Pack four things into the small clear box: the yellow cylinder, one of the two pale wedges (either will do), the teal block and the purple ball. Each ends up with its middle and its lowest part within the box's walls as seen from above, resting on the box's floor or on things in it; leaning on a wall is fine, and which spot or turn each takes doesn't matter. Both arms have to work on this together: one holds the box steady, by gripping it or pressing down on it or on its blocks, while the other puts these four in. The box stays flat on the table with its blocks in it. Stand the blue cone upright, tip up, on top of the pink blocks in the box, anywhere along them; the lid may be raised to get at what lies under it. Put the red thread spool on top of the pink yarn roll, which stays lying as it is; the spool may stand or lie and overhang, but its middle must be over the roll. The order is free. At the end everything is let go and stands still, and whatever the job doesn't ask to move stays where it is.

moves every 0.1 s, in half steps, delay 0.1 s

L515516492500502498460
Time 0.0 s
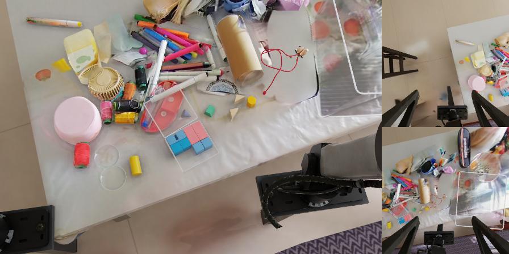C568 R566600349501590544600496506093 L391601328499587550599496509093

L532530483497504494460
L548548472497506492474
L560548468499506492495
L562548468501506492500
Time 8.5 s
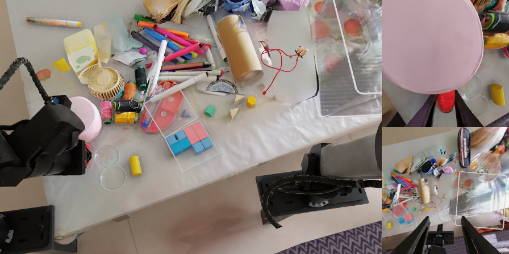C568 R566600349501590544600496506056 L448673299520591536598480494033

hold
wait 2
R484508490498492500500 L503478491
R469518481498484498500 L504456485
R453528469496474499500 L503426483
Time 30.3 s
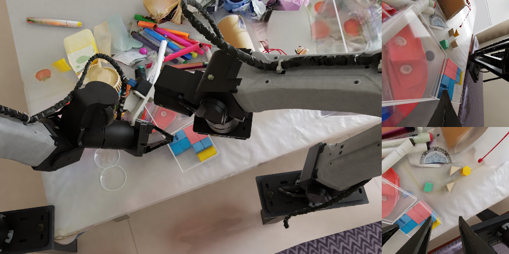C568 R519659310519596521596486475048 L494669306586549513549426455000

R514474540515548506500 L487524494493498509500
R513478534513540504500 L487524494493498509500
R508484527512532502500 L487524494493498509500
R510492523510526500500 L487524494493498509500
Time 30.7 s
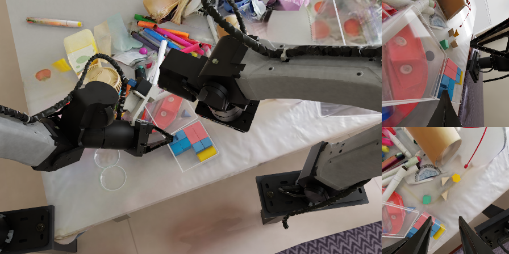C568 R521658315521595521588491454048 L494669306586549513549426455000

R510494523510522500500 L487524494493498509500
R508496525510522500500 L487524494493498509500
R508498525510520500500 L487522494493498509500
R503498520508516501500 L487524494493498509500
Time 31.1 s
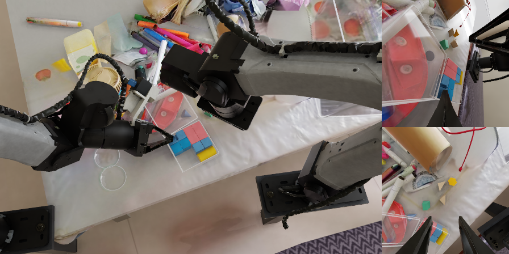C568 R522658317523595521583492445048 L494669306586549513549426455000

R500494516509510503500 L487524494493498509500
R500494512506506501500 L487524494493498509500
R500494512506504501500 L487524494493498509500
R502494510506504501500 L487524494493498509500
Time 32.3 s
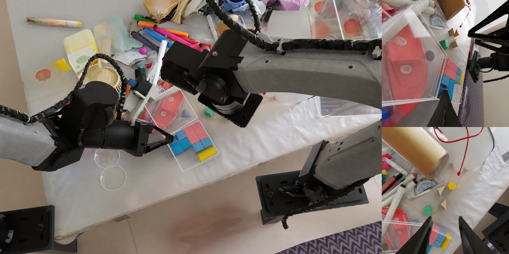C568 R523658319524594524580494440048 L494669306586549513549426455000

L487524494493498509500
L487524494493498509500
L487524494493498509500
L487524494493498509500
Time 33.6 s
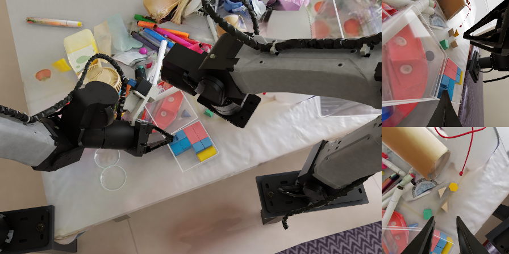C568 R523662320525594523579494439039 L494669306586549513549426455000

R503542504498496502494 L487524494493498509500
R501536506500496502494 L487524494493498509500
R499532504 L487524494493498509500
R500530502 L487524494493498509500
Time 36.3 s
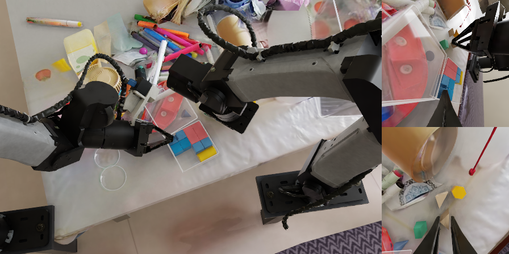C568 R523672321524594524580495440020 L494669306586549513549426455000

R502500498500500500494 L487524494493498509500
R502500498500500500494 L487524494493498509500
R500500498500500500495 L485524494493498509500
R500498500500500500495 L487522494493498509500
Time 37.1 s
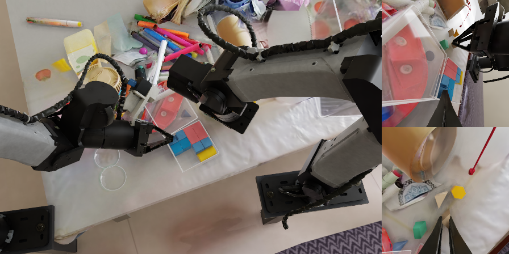C568 R524672321524594523580495440013 L494669306586549513549426455000

R478448475502482500500 L487524494493498509500
R456442464505470503500 L487524494493498509500
R450452453505460503500 L487524494493498509500
R452462453504456501500 L487522494493498509500
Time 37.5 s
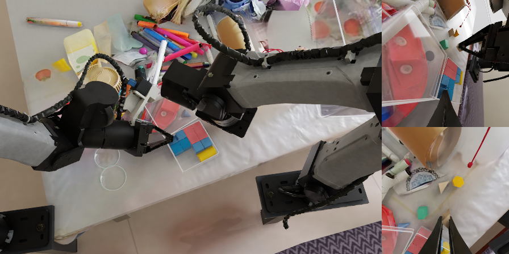C568 R521666316522594526586494449013 L494669306586549513549426455000

R453468457506456501500 L487522494493498509500
R449470459506454501500 L487524494493498509500
R445468460509454503500 L487524494493498509500
R444468462509452505500 L487524494493498509500
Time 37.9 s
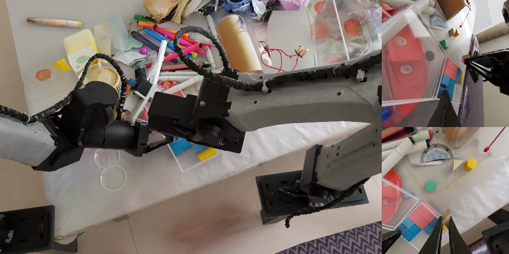C568 R516664307517594529595493469013 L494669306586549513549426455000

R444468462511452504500 L487522494493498509500
R444468464511452504500 L487522494493498509500
R454470479509466507500 L487524494493498509500
R457474482509470507500 L487524494493498509500
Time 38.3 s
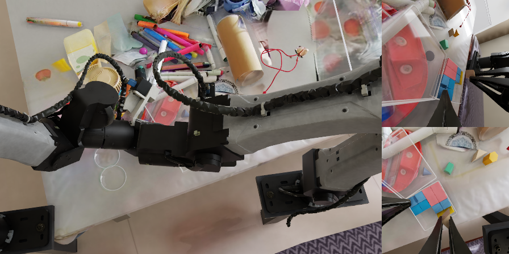C568 R509662297508594534600493496013 L494669306586549513549426455000

R459476484509472507500 L487522494493498509500
R455476483509472507500 L487522494493498509500
R457478486507476507500 L487524494493498509500
R458484492507480507500 L487524494493498509500
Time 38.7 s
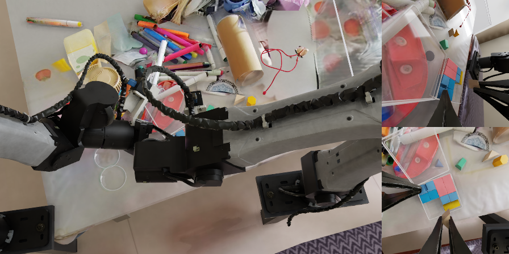C568 R506661293504593536599492510013 L494669306586549513549426455000

R463490496507482507500 L487522494493498509500
R461492494507482509500 L487524494493498509500
R459492494505484509500 L487524494493498509500
R461494496505484509500 L487524494493498509500
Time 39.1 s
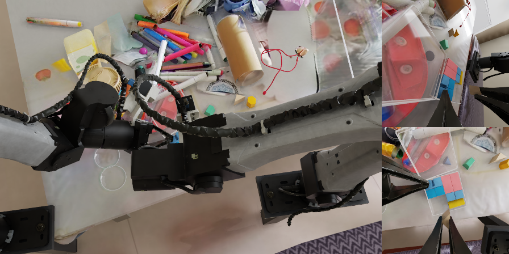C568 R505661291501593537598492518013 L494669306586549513549426455000

R461496496505484507500 L487524494493498509500
R465494497505488509500 L487524496493498509500
R469494499505490507500 L487522494493498509500
R474492502505494507500 L487522494493498509500
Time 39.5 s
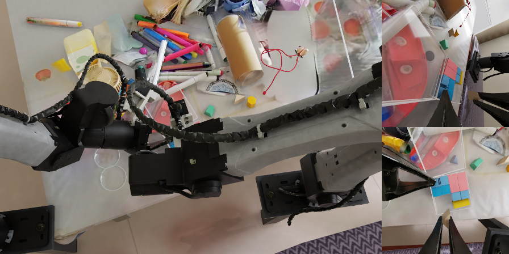C568 R503662290498593537597493524013 L494669306586549513549426455000

R476492504505496507500 L487524494493498509500
R476492504505496507500 L487524494493498509500
R476492504505498507500 L487524494493498509500
R480492503505498507500 L487522494493498509500
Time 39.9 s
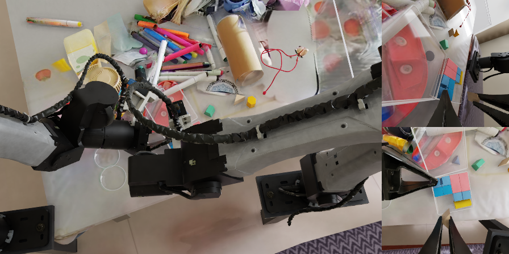C568 R502662290497593537597493525013 L494669306586549513549426455000

R484490502503498506500 L487522494493498509500
R488492502 L487524494493498509500
R492494501 L487524494493498509500
L487524494493498509500
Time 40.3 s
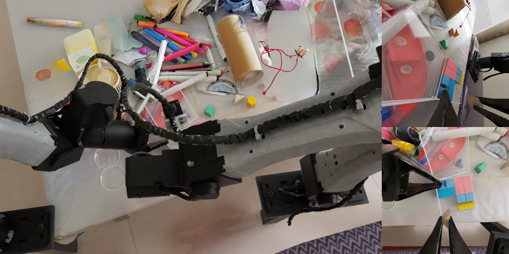C568 R500661290495592539596494526013 L494669306586549513549426455000

L487522494493498509500
L487524494493498509500
L487524494493498509500
R500510502 L487524494493498509500
R499518504 L485524494493498509500
R497526507 L487524494493498509500
R501532506 L487524494493498509500
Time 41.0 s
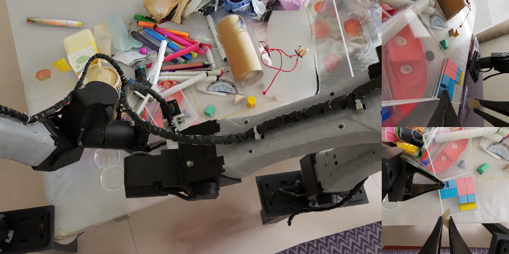C568 R499661290493592539596496527013 L494669306586549513549426455000

R507534507 L487524494493498509500
R509534507 L487524494493498509500
R509532507 L487524494493498509500
R509532507 L487522494493498509500
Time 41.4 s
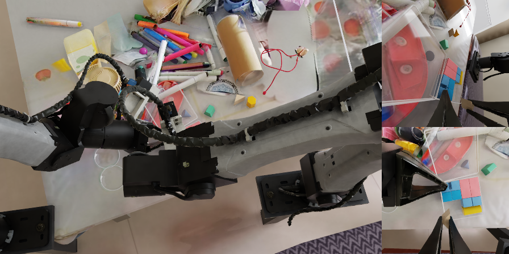C568 R497664291492592539596496527013 L494669306586549513549426455000

R511530506 L487524494493498509500
R513524504 L487522494493498509500
R515518504 L487524494493498509500
R514516502 L487524494493498509500
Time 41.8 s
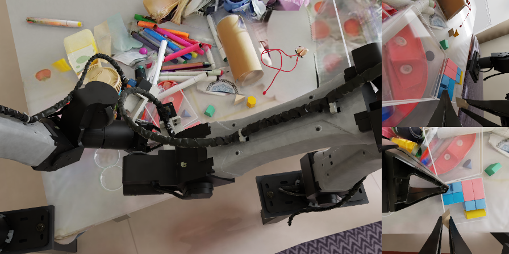C568 R497666291492592539596497527013 L494669306586549513549426455000

R516516502499502494500 L487524494493498509500
R516516502499502494500 L487524494493498509500
R516514502 L487524494493498509500
R510510500 L487524494493498509500
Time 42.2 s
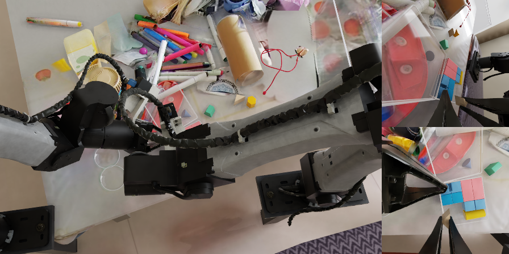C568 R497667291493592539596496527013 L494669306586549513549426455000

R508508501 L487524494493498509500
R508508501 L487522494493498509500
R508508501 L487524494493498509500
R508508501 L487524494493498509500
R508506501 L487522496493498509500
R508506501 L487522496493498509500
R508506501 L487522494493498509500
R508506501 L487522494493498509500
R508506501 L487524494493498509500
R508506501 L487522496493498509500
R508506501499502496514 L487524494493498509500
R508506501499502496511 L487524494493498509500
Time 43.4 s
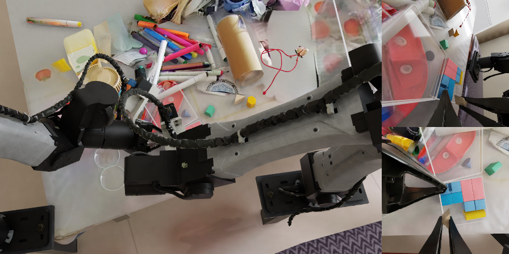C568 R498667292493592539596496527015 L494669306586549513549426455000

R506504499500502498506 L487524494493498509500
R497496496 L487524494493498509500
R495494497 L487524494493498509500
R495494497 L487524494493498509500
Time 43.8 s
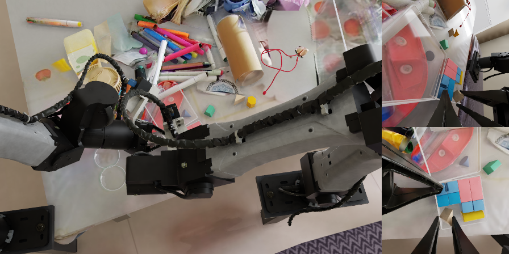C568 R499668292495592539596494526024 L494669306586549513549426455000

R499474494498498502500 L487524494493498509500
R503454493498496500500 L487524494493498509500
R512444512491484495500 L487524494493498509500
R521442531486472490500 L487524494493498509500
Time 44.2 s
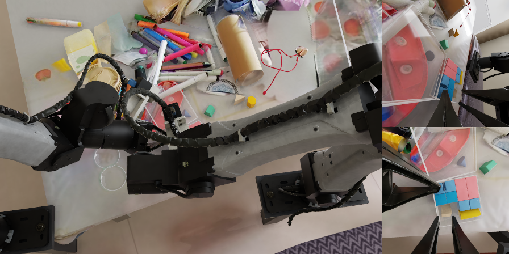C568 R500666292496592539596493527024 L494669306586549513549426455000

R530454550482458487500 L487524494493498509500
R535466553481448485500 L487522494493498509500
R532476550482438489500 L487524494493498509500
R527480546483432495500 L487524494493498509500
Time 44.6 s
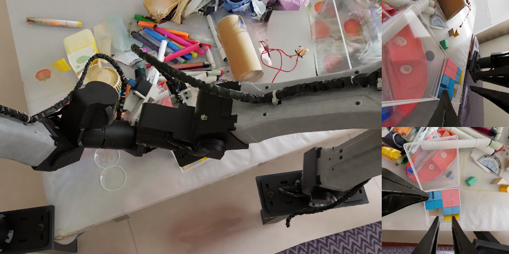C568 R506660302497595531592491537024 L494669306586549513549426455000

R527484546488428500500 L487524494493498509500
R527488544490426504500 L487524494493498509500
R514492524495440505500 L487522494493498509500
R503492522497442509500 L487522494493498509500
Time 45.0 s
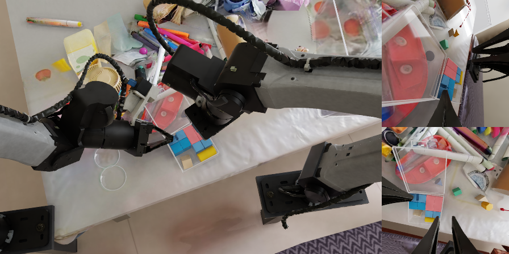C568 R513658310494597523583492556024 L494669306586549513549426455000

R499492520502448512500 L487524494493498509500
R500490526502452514500 L487522494493498509500
R495488523504462516500 L487524494493498509500
R489492518506464515500 L487524494493498509500
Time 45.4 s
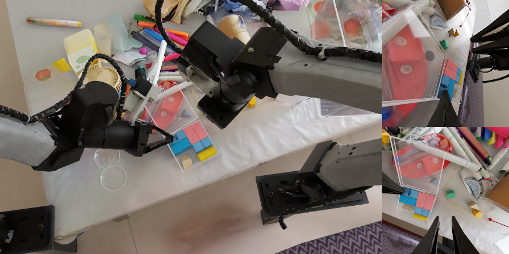C568 R517657315489598519570494571024 L494669306586549513549426455000

R486496516506468515500 L487524494493498509500
R488498516508472513500 L487524494493498509500
R487496518508476513500 L487524494493498509500
R487496518508478515500 L487524494493498509500
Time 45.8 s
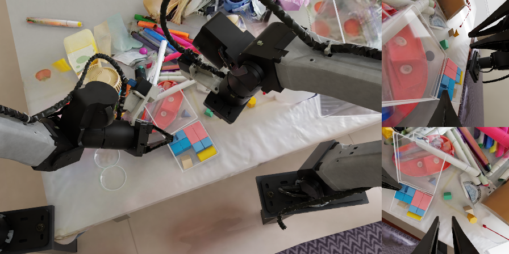C568 R519658318484597518561495579024 L494669306586549513549426455000

R487496518508478515500 L487524494493498509500
R486496516506480513500 L487524494493498509500
R483492511506484513500 L487524494493498509500
R481490509506488511500 L487524494493498509500
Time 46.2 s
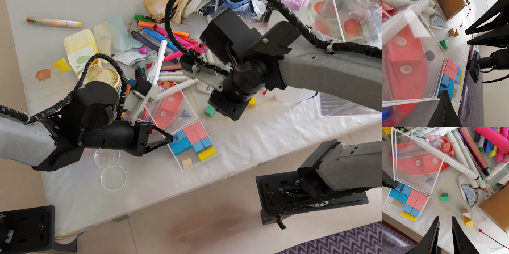C568 R520659320481597518556495583024 L494669306586549513549426455000

R481492505506490511500 L487522494493498509500
R483492505504492510500 L487524494493498509500
R484492504504492510500 L487524494493498509500
R484492502504492510500 L487524494493498509500
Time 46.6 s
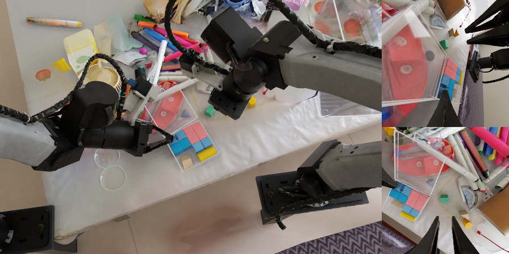C568 R520659321480596518554495584024 L494669306586549513549426455000

R486492504503494508500 L487524494493498509500
R490494504503496506500 L487524494493498509500
R494496503 L487522494493498509500
L487524494493498509500
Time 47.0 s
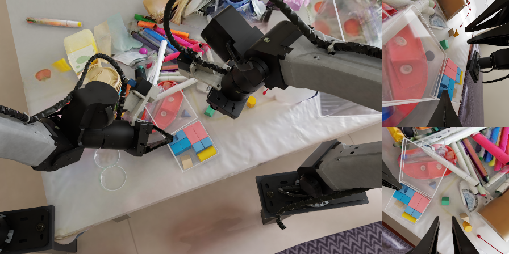C568 R518659321476595519551496586024 L494669306586549513549426455000

L487524494493498509500
L487524494493498509500
L487524494493498509500
R500520500500502500512 L487524494493498509500
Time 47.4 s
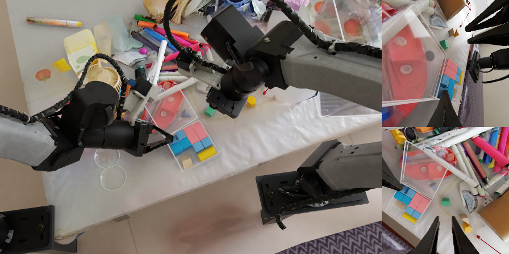C568 R518658321475595519551496586024 L494669306586549513549426455000

R496538503500504500512 L487524494493498509500
R498534500498504500507 L487522494493498509500
R493536505 L487524494493498509500
R489532508 L487524494493498509500
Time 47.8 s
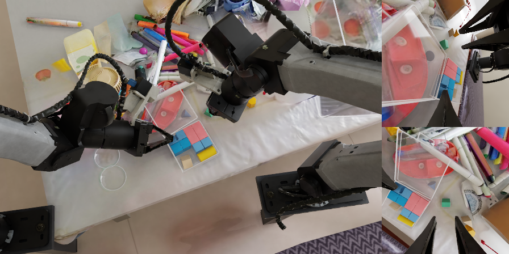C568 R519662321476595519551496586035 L494669306586549513549426455000

R491538505 L487522494493498509500
R490536504 L487524494493498509500
R491528505 L487524494493498509500
R491524505 L487524494493498509500
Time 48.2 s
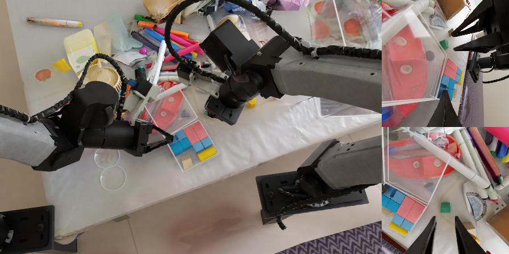C568 R518667321475595519551496586035 L494669306586549513549426455000

R492524503 L487524494493498509500
R494526501 L487524494493498509500
R494526501 L487524494493498509500
R496520501 L487524494493498509500
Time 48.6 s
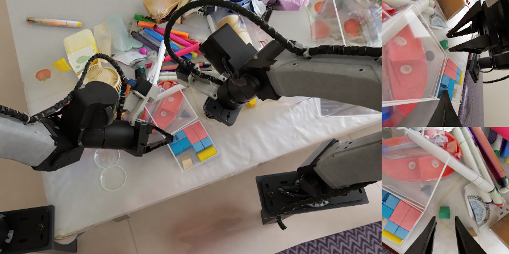C568 R517670322475595520551496586035 L494669306586549513549426455000

R496514499 L487524494493498509500
R498510498 L487524494493498509500
R500510498 L487524494493498509500
R499510496 L487524494493498509500
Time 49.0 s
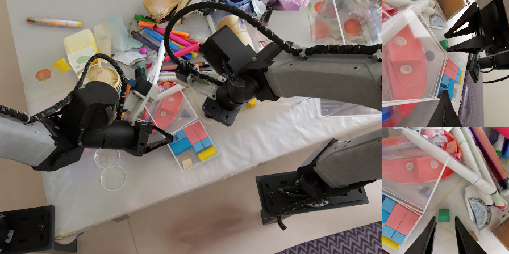C568 R517671323474594520551496586035 L494669306586549513549426455000

R501510496 L487522494493498509500
R501508496 L487524494493498509500
R502504498 L487524494493498509500
L487524494493498509500
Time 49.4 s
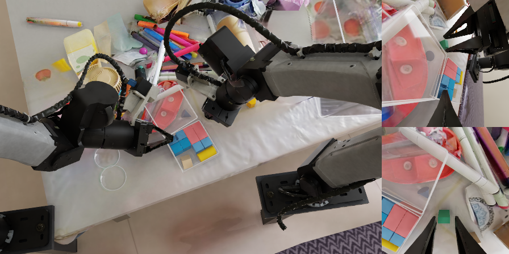C568 R517672323475595520552496585035 L494669306586549513549426455000

L487524494493498509500
L487524494493498509500
L487524494493498509500
L487524494493498509500
L487524494493498509500
R500500498500500498495 L487522494493498509500
R500500498500500498495 L487522494493498509500
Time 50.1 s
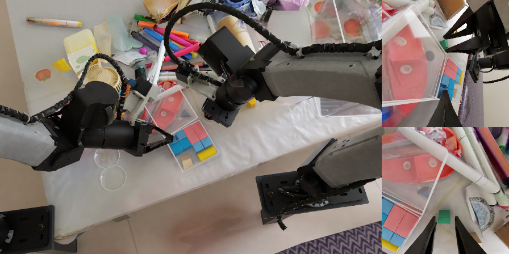C568 R517672322475595519553497585035 L494669306586549513549426455000

R500500500500500498494 L487524494493498509500
R502500502502500500494 L487524494493498509500
R503500504502500500494 L487524494493498509500
R502498502502500500494 L487524494493498509500
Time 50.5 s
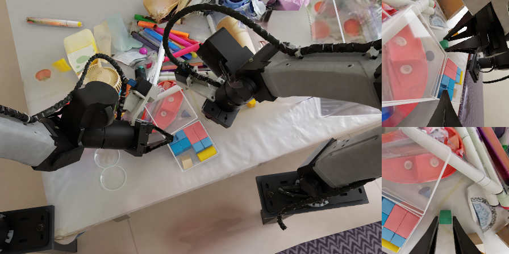C568 R516672322475595519553497585027 L494669306586549513549426455000

R502498502502500500494 L487524494493498509500
R500498502500500500494 L487522494493498509500
R500498502500500500494 L487522494493498509500
R500498500500500500494 L487524494493498509500
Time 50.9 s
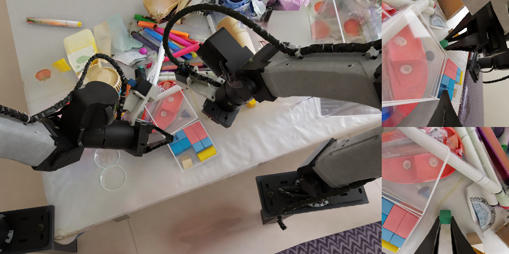C568 R517672322476595519553496585019 L494669306586549513549426455000

R500498500500500500494 L487524494493498509500
R500498500500500500495 L487522494493498509500
R500498500500500500507 L487522494493498509500
R501480496 L487524494493498509500
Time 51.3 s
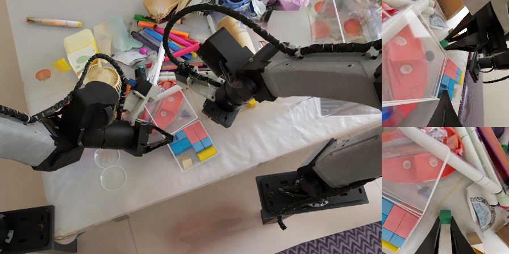C568 R517672322476595519553496585018 L494669306586549513549426455000

R505460493 L487524494493498509500
R497446470495514497500 L487524494493498509500
R487440453491528495500 L487522494493498509500
R479452432489540492500 L487522494493498509500
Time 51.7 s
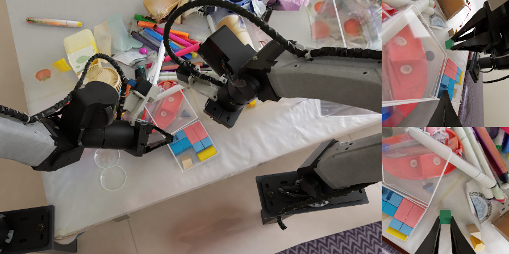C568 R517667319477595519554496584019 L494669306586549513549426455000

R487466427486550488500 L487524494493498509500
R493476426490558487500 L487524494493498509500
R492476432495562491500 L487524494493498509500
R496478458499552494500 L487524494493498509500
